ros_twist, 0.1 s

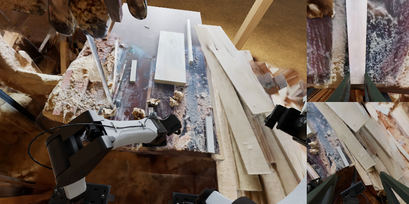R 219 -405 308, 41 -22 -88, -48 -87 -1, 92. L 242 -26 15, 24 1 -97, 15 -99 3, 29. Camera -2 -1 700, 56 -1 -83, 9 -99 7

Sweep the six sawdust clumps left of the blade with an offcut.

right_twist: {linear: {x: 0.000, y: 0.000, z: 0.000}, angular: {x: 0.00, y: 0.00, z: 0.00}}
right_gripper: {position: 0.092}
left_twist: {linear: {x: -0.073, y: 0.136, z: -0.007}, angular: {x: -0.05, y: 0.09, z: -0.02}}
left_gripper: {position: 0.000}
